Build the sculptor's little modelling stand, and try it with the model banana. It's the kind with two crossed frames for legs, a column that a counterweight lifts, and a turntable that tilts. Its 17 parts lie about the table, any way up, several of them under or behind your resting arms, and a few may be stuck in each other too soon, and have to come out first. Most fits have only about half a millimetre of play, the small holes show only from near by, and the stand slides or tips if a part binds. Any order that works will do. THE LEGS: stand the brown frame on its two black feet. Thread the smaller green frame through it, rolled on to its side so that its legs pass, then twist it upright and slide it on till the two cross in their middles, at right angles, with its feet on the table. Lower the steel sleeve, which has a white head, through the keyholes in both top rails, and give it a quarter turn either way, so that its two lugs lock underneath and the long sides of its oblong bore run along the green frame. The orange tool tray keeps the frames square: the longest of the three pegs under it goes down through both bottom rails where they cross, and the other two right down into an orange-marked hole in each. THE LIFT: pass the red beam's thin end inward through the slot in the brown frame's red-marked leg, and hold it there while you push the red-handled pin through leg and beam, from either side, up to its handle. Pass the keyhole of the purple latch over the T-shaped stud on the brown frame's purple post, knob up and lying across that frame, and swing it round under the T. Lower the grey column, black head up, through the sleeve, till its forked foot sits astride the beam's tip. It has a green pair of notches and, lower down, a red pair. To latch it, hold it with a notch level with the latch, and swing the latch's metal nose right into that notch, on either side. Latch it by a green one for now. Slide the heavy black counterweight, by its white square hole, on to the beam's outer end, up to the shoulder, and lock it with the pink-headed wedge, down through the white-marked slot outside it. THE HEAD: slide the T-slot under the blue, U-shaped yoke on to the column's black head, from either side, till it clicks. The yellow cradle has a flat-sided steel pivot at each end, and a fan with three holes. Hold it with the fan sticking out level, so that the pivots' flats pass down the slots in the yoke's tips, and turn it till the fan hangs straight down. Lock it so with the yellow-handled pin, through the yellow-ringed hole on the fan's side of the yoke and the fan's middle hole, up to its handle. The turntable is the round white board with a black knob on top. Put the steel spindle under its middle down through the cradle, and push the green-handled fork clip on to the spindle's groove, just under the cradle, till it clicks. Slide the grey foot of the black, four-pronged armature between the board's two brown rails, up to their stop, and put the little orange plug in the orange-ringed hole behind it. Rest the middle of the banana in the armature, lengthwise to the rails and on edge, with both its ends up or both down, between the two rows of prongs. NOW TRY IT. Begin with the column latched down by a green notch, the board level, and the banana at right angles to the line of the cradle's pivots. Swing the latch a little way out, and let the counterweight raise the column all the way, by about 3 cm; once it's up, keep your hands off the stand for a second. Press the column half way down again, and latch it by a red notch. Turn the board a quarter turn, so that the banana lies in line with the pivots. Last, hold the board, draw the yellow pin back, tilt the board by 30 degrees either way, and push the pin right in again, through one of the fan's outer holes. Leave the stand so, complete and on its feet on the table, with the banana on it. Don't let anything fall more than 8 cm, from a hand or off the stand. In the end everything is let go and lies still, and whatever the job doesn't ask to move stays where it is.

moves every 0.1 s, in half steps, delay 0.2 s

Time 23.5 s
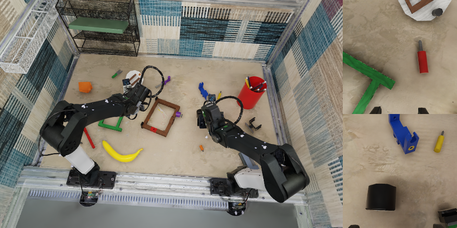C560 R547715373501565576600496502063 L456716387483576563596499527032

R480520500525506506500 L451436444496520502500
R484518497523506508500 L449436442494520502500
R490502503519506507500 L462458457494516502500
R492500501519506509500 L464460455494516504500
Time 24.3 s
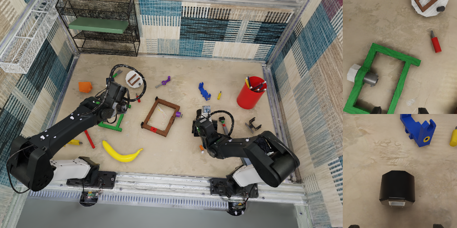C560 R542725370499554584600499502063 L443699374492577563599500512032

R500490506508506503500 L464444453498516500500
R502496502504504502500 L477452468500514500500
L484456471500514498500
R504504498 L486462475500512498500
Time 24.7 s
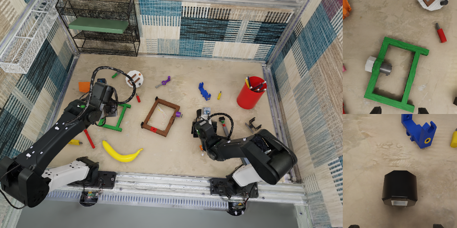C560 R541724370498551586600501502063 L437693367496578562600501506032

R502504498 L484458475502510498500
L486454479506510498500
L489458483506508498500
L491462485506508496500
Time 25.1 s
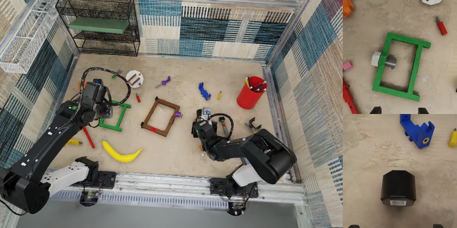C560 R542724370499550586600501501063 L434690364498580560600502501032

L491464487506506496500
L491462487506506496500
L493460487508506495500
L495464490508506495500
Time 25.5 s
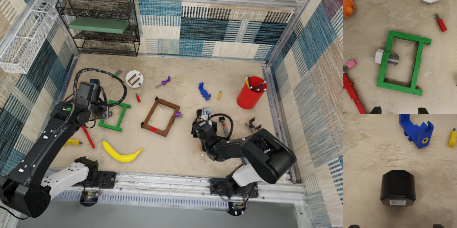C560 R542724370499550586600501500063 L432688362500580560600502498032

L497468492508504497500
L500472496508502497500
L502472498508502497500
L502472500508502495500
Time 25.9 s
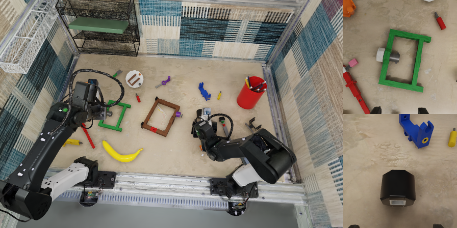C560 R542724370499550586600501500063 L431687360501581559600502497032

L502472500508502495500
L502476500508500495500
L498486500
L498496500
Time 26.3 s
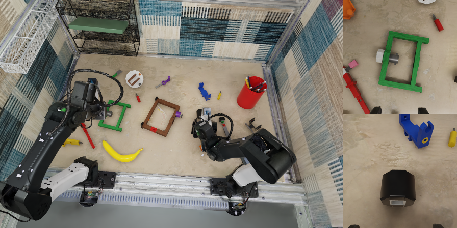C560 R542724370499550586600501500063 L432684360502579561600501496032

hold
R502512524
R504522544
R500520548500500500500
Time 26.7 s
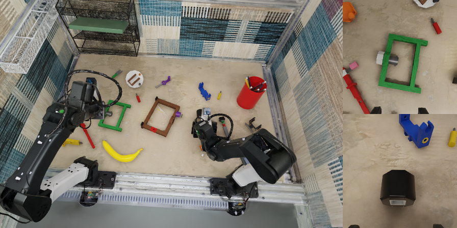C560 R542724370499550586600500500063 L432683360503578562600500496032

R492502555506500506500
R486490553511498507500
R490494549509498507500
R493496543506496506500
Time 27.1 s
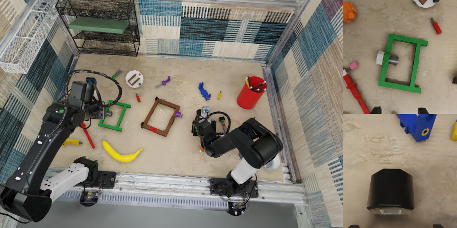C560 R543730375502553585600498498063 L432683360503578562600500496032

R493494535506496504500
R492494531506496504500
R492496529504496504500
R494496529
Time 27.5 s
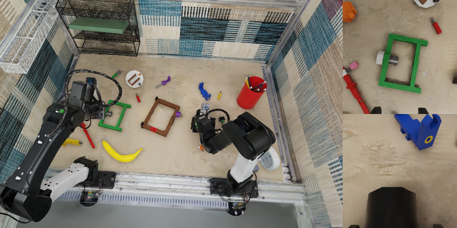C560 R543732379502552585600499498063 L432683360503579562600500496032

R496496530
R496496526
R496496520
R495494514
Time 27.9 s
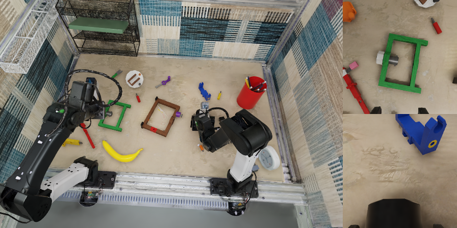C560 R542733382501552586600500498063 L432683360503579562600500496032

R497492512
R497492512
R497494512
R499494510
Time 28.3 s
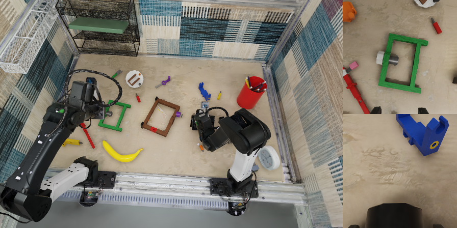C560 R542733383501551586600500499063 L432683360503579562600500496032

R498498506
hold
hold
hold
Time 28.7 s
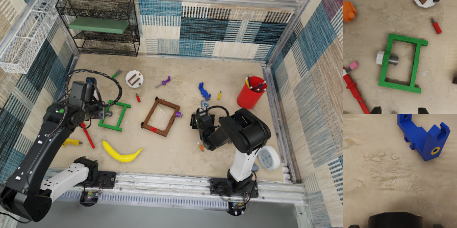C560 R542732384500551586600501500063 L432683360503579562600500496032

R500500500500500500460
R500500500500500500460
R502500500500500500460
R500500500500500500460
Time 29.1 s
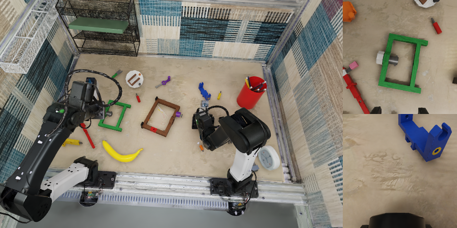C560 R542732384499550586600501500043 L432683360503579562600500496032

R500500500500502500460
R502500500500502500460
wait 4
R502474500
R500448500
R496448526
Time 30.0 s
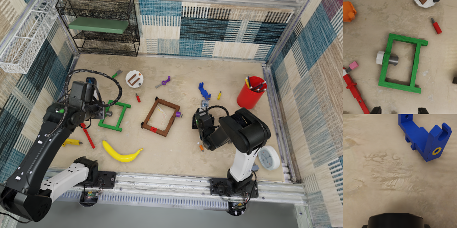C560 R542732384499551586600501500042 L432683360503579562600500496032

R490450555
R486458571510500505490
R485468567510498505490
R486478553508496503490
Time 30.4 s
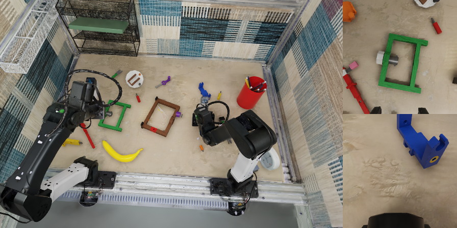C560 R542729387501554584600499499042 L432683360503579562600500496032

R484478547508496503490
R484470545510496503490
R485466543512498505490
R487464539514498505490
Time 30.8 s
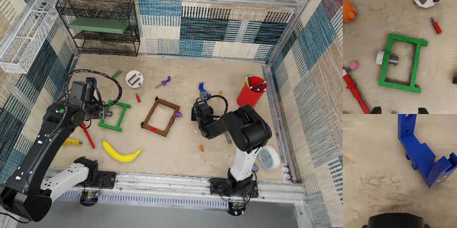C560 R541730394502555583600499499042 L432683360503579562600500496032

R487464537514498505490
R487466537514498505490
R487462541514498505490
R489460537514498505490
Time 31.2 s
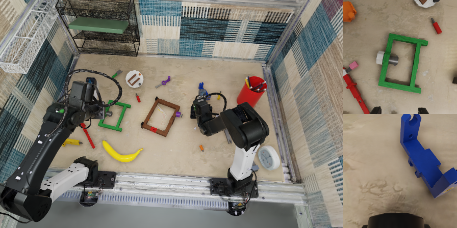C560 R541731397502556583600498499042 L432683360503579562600500496032

R488460531514498505490
R490462523514498505490
R490464521512498505490
R490464521513498507490
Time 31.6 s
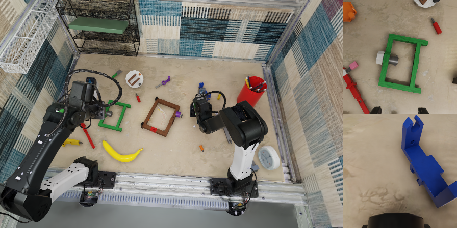C560 R540731399502555583600498499042 L432683360503579562600500496032

R490464521515498507490
R492464521514500505490
R493466517512500505490
R495472514510500505490
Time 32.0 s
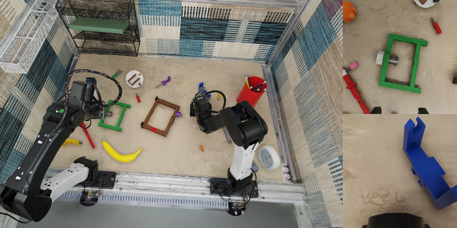C560 R540730400501555584600499500042 L432683360503579562600500496032

R497478508508500503490
R498484506506500502490
R498488502
R500490500
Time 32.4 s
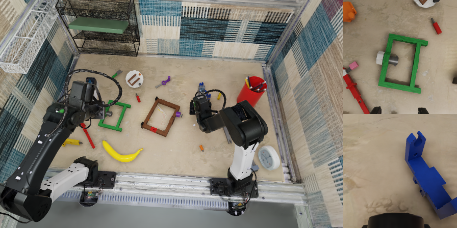C560 R539728401500552585600500500042 L432683360503579562600500496032

R500492500
R500494500
R500496500
hold
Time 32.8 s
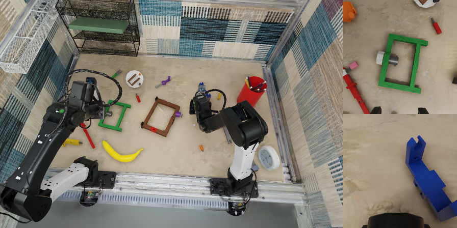C560 R539727402500551586600500500042 L432683360503579562600500496032

R500508498502500502490
R500516498504502502490
R500522498
R504536494502502500490
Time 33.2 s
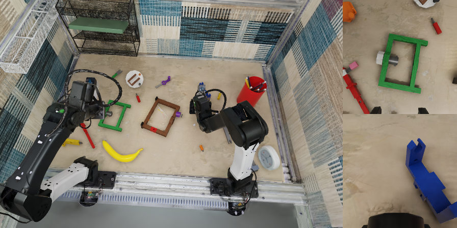C560 R539726402499549587600501500042 L432683360503579562600500496032

R507550489
R511560485494504496490
R511558483494504496490
R509550485494504496490
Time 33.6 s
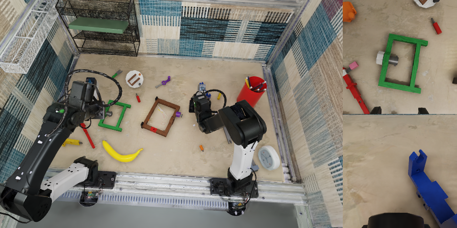C560 R538725404498545589600503500042 L432683360503579562600500496032

R509544485494502496490
R509538485494502496490
R509538485492502497490
R509542485492502495490
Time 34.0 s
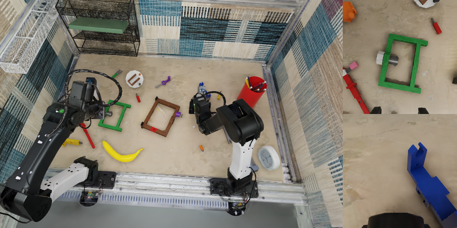C560 R538727404499544590600503500042 L432683360503579562600500496032

R509544483490502495490
R509538485490502495490
R505524490494502496490
R502508496
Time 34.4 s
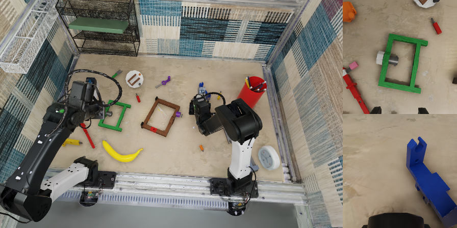C560 R539730403499546589600502499042 L432683360503579562600500496032

R500504498
R500504498
R498504498
R498504498
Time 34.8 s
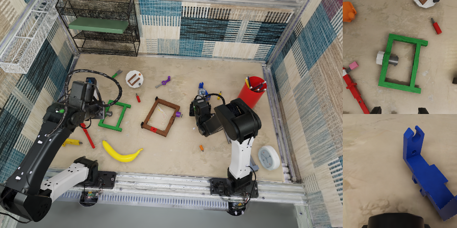C560 R540731402501547588600501499042 L432683360503579562600500496032

R498502498
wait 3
R500500498500500500521
R500500498500500500521
R502500498500500500519
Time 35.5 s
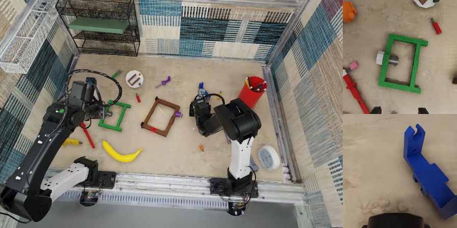C560 R539732402501547588600501499042 L432683360503579562600500496032

R502510494
R501514492492498499500
R501514492492498499500
R503508482492498499500
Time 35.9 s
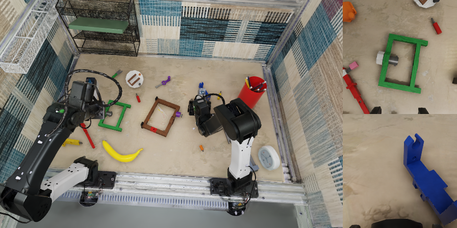C560 R539730403501544590600502498062 L432683360503579562600500496032

R502502476494498498500
R499492468
R497484468
R498484472
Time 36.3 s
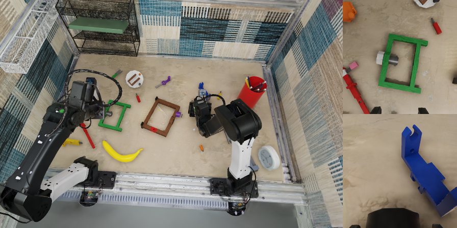C560 R540731400501546589600501498062 L432683360503579562600500496032

R502488476
R504492480
R504494480
R504492480
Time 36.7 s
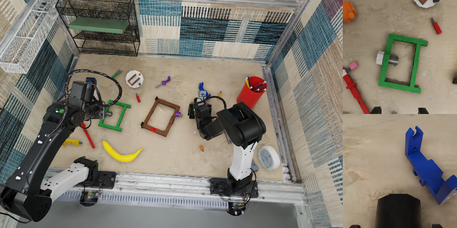C560 R539728397499546589600502500062 L432683360503579562600500496032

R504492480
R505494484
R505498490
R504500494
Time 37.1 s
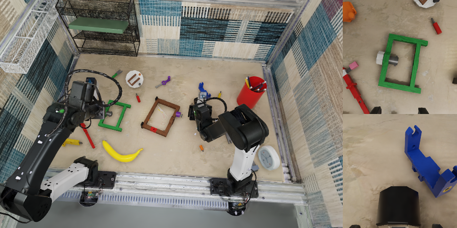C560 R539727394499546589600502500062 L432683360503579562600500496032

R504502494
R504502494
R504500496
hold
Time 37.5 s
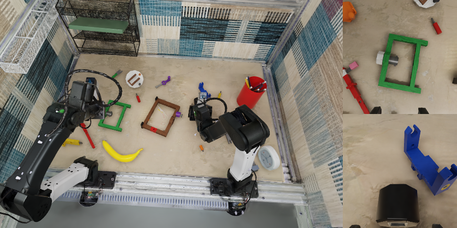C560 R539727393500547589600502499062 L432683360503579562600500496032

hold
hold
hold
hold
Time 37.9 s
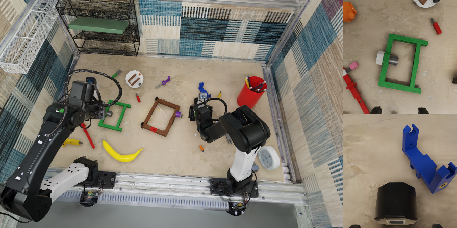C560 R540727393500547588600501499062 L432683360503579562600500496032

R505490492496500500500 L516510499497514508507
R513480481494500500500 L534520497491528515507
R520468472492500501500 L546528496488540521500
R524468470488500501500 L548532494486546523500
R529474464482500499500 L544530494486546525500
R531478455478500498500 L544528493488546525500
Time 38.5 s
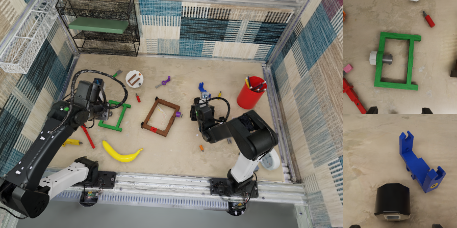C560 R541721390500547588600502498062 L436686360506581558599505484039

R536480449476500498500 L548528492488548525500
R536484445472500498500 L545530490486548527500
R538486443470500496500 L544528493486548527500
R536484445470500496500 L542528493486548527500
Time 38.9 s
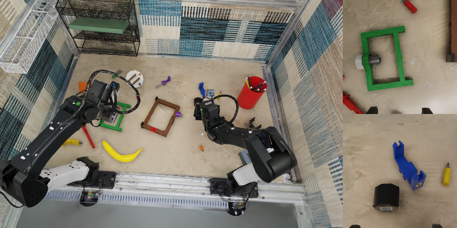C560 R545711385501550587600503498062 L444691360509586550591513461039

R534474447472498498500 L541530489486548527500
R532464451474498500500 L541532487486548527500
R532460449472498500500 L541532485484550529500
R532462445472498498500 L537532487484548529500
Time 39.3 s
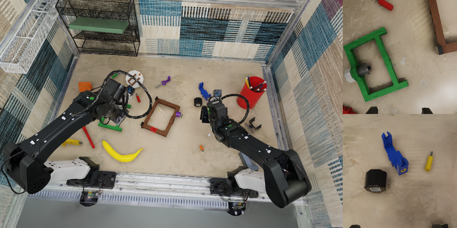C560 R551705377502558582600502496062 L452695360509590542578520440039

R533460441470498498500 L537532485484550529500
R535460437470498498500 L537532483484548529500
R537456435468498499500 L535532483484548527500
R537454433468496499500 L533532483484548527500
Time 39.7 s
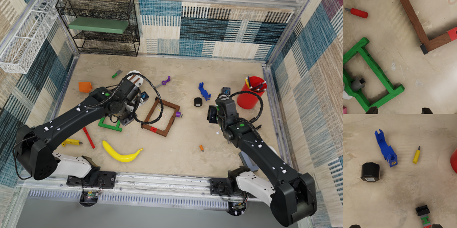C560 R556696370503564577600502495062 L459700360507594534559524423039

R526472446474496498500 L519524484486536523500
R524472444474494498500 L519524482486536523500
R525470440472494498500 L521524482486536523500
R524464450476496500500 L519522480486534521500
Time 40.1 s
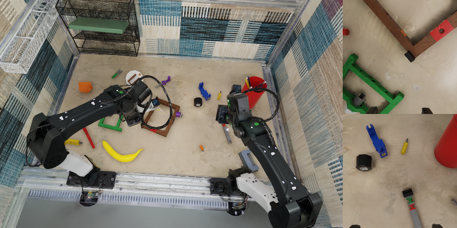C560 R562687362504571570600502493062 L466704361504596528539524411039

R511476467484494501500 L520528480484536525500
R500498478486492501500 L522528478484542527500
R497508486488492501500 L530532480482546530500
R496502494494494502500 L530536478480548532500
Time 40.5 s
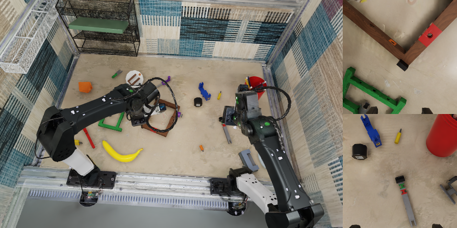C560 R566682356505576565600501492062 L471706361500597523523523405039

R496498500 L528536478478550532500
R496496502 L526534476479550534500
R496494502 L510524475484536527500
R496494504 L506522475484534525500
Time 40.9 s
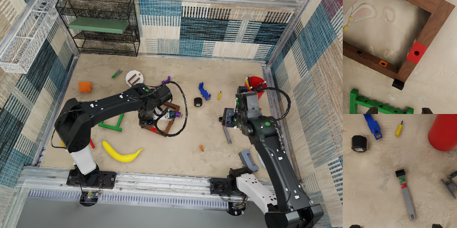C560 R566683354503578562600501494062 L479711361494598518499518402039

R498496504 L500520476484532525500
L506522479484532525500
L498520476486526521500
L494518474486522521500
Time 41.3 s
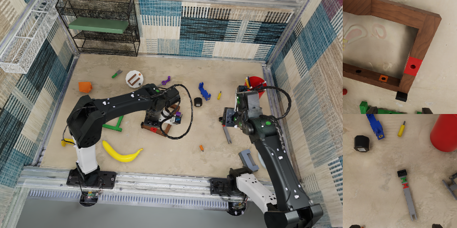C560 R565682355502579562600501495062 L484714361489598516482514403039

L492514475486520521500
L496516478486520521500
L496518474486522521500
L494518474486522521500
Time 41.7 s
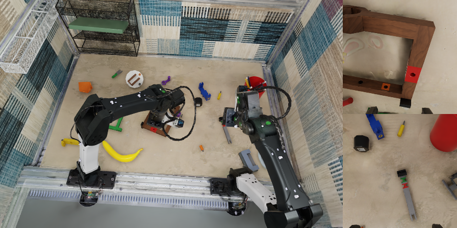C560 R565682355502579562600501495062 L487715361486598515473511404039

L492516475486520521500
L488512477487514519500
L482510477489510517500
L478508476489508515500
